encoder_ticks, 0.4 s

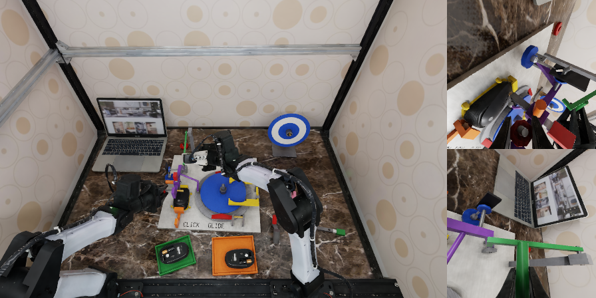R joints 33 116 81 8 -22 -64, 446 55 158, 48 76 -44, 71 -4 71, 15. L joints -17 75 28 11 14 -99, 326 166 95, 68 -46 -58, 63 -4 77, 23. Camera -135 -54 879, 65 0 -76, -1 -100 0
2428,3367,2966,2138,1796,1320,15,1858,2897,2361,2174,2205,925,23

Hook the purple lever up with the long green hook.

2419,3309,3093,1965,1769,1334,13,1873,2900,2494,2032,2225,922,22
